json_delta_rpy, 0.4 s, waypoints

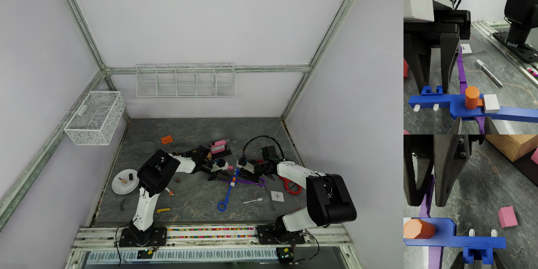R 276 -164 71, 19 69 -70, 96 -27 0, 26. L 249 -86 83, -34 -90 -28, -94 34 4, 23. Camera -114 58 871, 64 -2 -77, -2 -100 1

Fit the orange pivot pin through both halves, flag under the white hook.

{"right": {"position": {"x": -0.1, "y": 0.1, "z": 0.0}, "rotation": {"roll": 0.0, "pitch": -0.1, "yaw": 0.1}, "grip": 0.15}, "left": {"position": {"x": 0.1, "y": -0.3, "z": 15.8}, "rotation": {"roll": -2.3, "pitch": -1.7, "yaw": -1.1}, "grip": 0.24}}
